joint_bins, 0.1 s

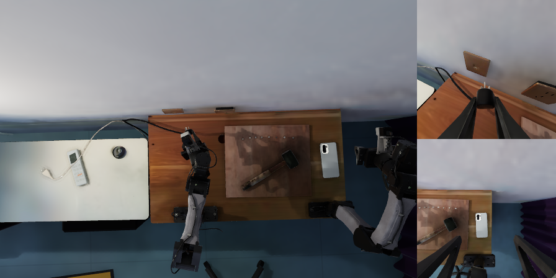R joints -13 76 99 -85 -4 -12, 272 -354 309, 45 -1 -89, 0 -100 2, 92. L joints -12 65 33 3 -25 -22, 355 314 175, 86 26 -43, 35 -93 12, 31. Camera 271 238 1450, 5 0 -100, -4 -100 0

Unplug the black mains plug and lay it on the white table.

128 128 128 128 128 128 255 149 129 135 118 139 124 0
